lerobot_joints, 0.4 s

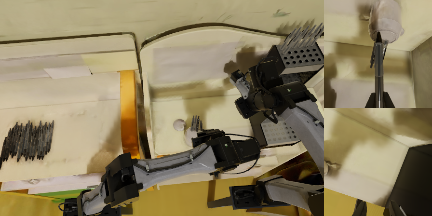R joints 12 75 72 -64 4 -15, 291 -253 188, 38 3 -92, 42 -90 15, 30. L joints -78 124 117 -77 -43 93, 203 -98 167, 69 5 -72, -16 98 -8, 10. Camera -37 50 876, 44 -2 -90, -7 -100 -1
{"right_j1.pos": 12.4, "right_j2.pos": 75.5, "right_j3.pos": 72.1, "right_j4.pos": -63.8, "right_j5.pos": 3.7, "right_j6.pos": -14.9, "right_grip.pos": 32, "left_j1.pos": -78.2, "left_j2.pos": 123.5, "left_j3.pos": 117.3, "left_j4.pos": -76.8, "left_j5.pos": -42.6, "left_j6.pos": 92.7, "left_grip.pos": 11}

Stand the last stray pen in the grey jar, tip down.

{"right_j1.pos": 12.0, "right_j2.pos": 75.2, "right_j3.pos": 73.8, "right_j4.pos": -62.9, "right_j5.pos": 0.7, "right_j6.pos": -14.7, "right_grip.pos": 32, "left_j1.pos": -78.2, "left_j2.pos": 124.9, "left_j3.pos": 118.4, "left_j4.pos": -78.6, "left_j5.pos": -45.8, "left_j6.pos": 93.1, "left_grip.pos": 0}
